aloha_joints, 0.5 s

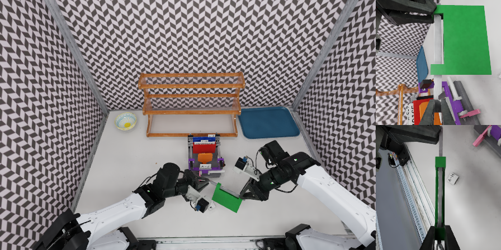R joints 24 68 55 -67 -40 -24, 149 -122 163, -14 64 -75, 74 -44 -51, 14. L joints -46 67 29 13 22 82, 204 9 154, 31 -86 -40, -44 24 -87, 10. Camera -104 64 875, 64 1 -77, -1 -100 -2
[-0.796, 1.163, 0.499, 0.222, 0.382, 1.429, 0.11, 0.419, 1.178, 0.955, -1.162, -0.692, -0.411, 0.15]

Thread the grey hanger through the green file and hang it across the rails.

[-0.841, 1.173, 0.512, 0.234, 0.337, 1.415, 0.00, 0.418, 1.178, 0.954, -1.162, -0.692, -0.417, 0.00]
